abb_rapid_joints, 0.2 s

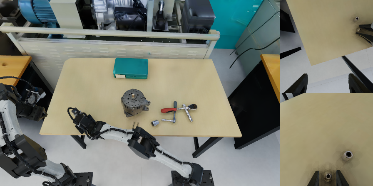R joints 66 159 134 -12 16 12, 329 312 17, 56 58 -58, 72 -69 0, 25. L joints 36 92 89 -76 16 54, 290 460 195, 31 -12 -94, -35 -94 0, 60. Camera -99 -23 948, 56 -2 -83, -2 -100 1
T_ROB_R: MoveAbsJ [66.1,159.4,134.4,-12.4,16.2,11.8], vmax, fine, tool0;
T_ROB_R: g_MoveTo 25.3;
T_ROB_L: MoveAbsJ [35.8,92.0,88.7,-75.6,16.5,54.4], vmax, fine, tool0;
T_ROB_L: g_MoveTo 59.7;

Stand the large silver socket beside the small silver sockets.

T_ROB_R: MoveAbsJ [66.4,156.0,130.8,-12.1,16.4,11.9], vmax, fine, tool0;
T_ROB_R: g_MoveTo 26.2;
T_ROB_L: g_MoveTo 59.9;
